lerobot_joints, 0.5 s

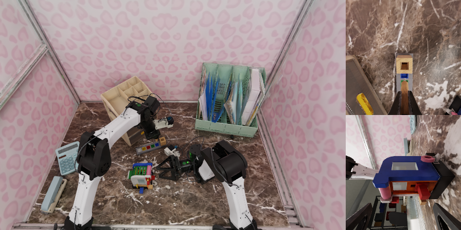R joints 29 125 39 75 -76 79, 242 11 86, -25 97 -4, 1 -4 -100, 95. L joints -28 131 118 -65 10 41, 424 45 98, 9 -24 -97, -94 -34 0, 11. Camera -103 -57 912, 63 2 -77, 1 -100 -1
{"right_j1.pos": 29.0, "right_j2.pos": 125.0, "right_j3.pos": 39.4, "right_j4.pos": 74.6, "right_j5.pos": -75.8, "right_j6.pos": 78.9, "right_grip.pos": 99, "left_j1.pos": -27.8, "left_j2.pos": 131.4, "left_j3.pos": 118.3, "left_j4.pos": -65.2, "left_j5.pos": 9.7, "left_j6.pos": 41.1, "left_grip.pos": 12}

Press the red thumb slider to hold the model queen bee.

{"right_j1.pos": 29.2, "right_j2.pos": 125.4, "right_j3.pos": 38.8, "right_j4.pos": 74.4, "right_j5.pos": -75.0, "right_j6.pos": 78.7, "right_grip.pos": 100, "left_j1.pos": -27.8, "left_j2.pos": 131.4, "left_j3.pos": 118.3, "left_j4.pos": -65.2, "left_j5.pos": 9.7, "left_j6.pos": 41.1, "left_grip.pos": 0}
